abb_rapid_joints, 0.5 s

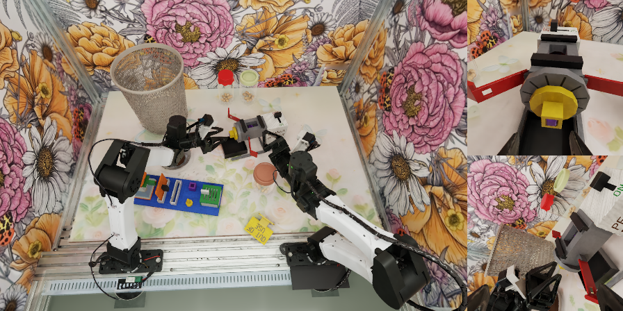R joints 29 55 26 18 9 69, 313 -161 223, 92 33 -19, -3 -42 -91, 95. L joints -23 119 61 38 45 14, 424 0 113, 34 -91 -24, -94 -35 0, 45. Camera -155 -19 937, 51 -2 -86, -4 -100 0
T_ROB_R: MoveAbsJ [29.4,55.2,25.6,18.3,8.6,69.1], vmax, fine, tool0;
T_ROB_R: g_MoveTo 95.1;
T_ROB_L: MoveAbsJ [-22.6,119.0,61.4,37.6,45.2,14.2], vmax, fine, tool0;
T_ROB_L: g_MoveTo 44.9;

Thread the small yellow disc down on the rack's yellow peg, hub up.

T_ROB_R: MoveAbsJ [4.2,82.6,23.6,46.5,-15.0,23.8], vmax, fine, tool0;
T_ROB_R: g_MoveTo 95.4;
T_ROB_L: MoveAbsJ [-22.9,119.8,62.5,39.0,46.7,13.6], vmax, fine, tool0;
T_ROB_L: g_MoveTo 45.5;
